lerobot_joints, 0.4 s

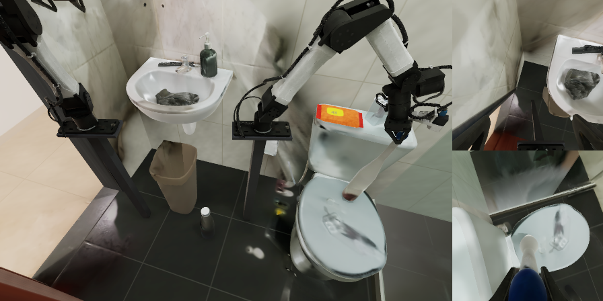R joints -89 118 77 -26 18 31, -47 -770 29, -31 -37 -88, -82 56 5, 27. L joints 14 78 97 -83 6 12, 277 358 309, 45 0 -89, 0 -100 0, 94. Camera -578 -194 600, 63 1 -77, 2 -100 0
{"right_j1.pos": -89.2, "right_j2.pos": 118.3, "right_j3.pos": 77.2, "right_j4.pos": -26.1, "right_j5.pos": 18.1, "right_j6.pos": 30.7, "right_grip.pos": 29, "left_j1.pos": 13.9, "left_j2.pos": 77.5, "left_j3.pos": 97.2, "left_j4.pos": -83.3, "left_j5.pos": 6.3, "left_j6.pos": 12.2, "left_grip.pos": 100}

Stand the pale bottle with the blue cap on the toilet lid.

{"right_j1.pos": -88.7, "right_j2.pos": 119.5, "right_j3.pos": 75.9, "right_j4.pos": -16.7, "right_j5.pos": 18.3, "right_j6.pos": 28.6, "right_grip.pos": 0, "left_j1.pos": 13.9, "left_j2.pos": 77.5, "left_j3.pos": 97.2, "left_j4.pos": -83.3, "left_j5.pos": 6.3, "left_j6.pos": 12.2, "left_grip.pos": 100}
